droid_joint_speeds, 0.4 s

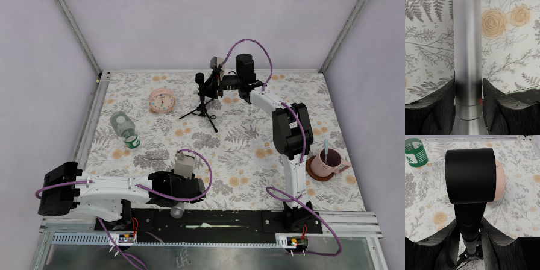R joints 20 127 99 10 -68 -17, 468 27 187, 3 99 -12, 100 -2 1, 22. L joints -81 72 41 -43 -33 -63, 101 90 61, 57 -14 -81, -23 -97 1, 31. Camera -183 -4 945, 51 3 -86, 2 -100 -2

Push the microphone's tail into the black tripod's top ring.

[0.00, 0.00, 0.00, -0.01, 0.00, -0.01, 1.00, 0.32, -0.10, 0.26, -0.04, 0.12, 0.21, 1.00]
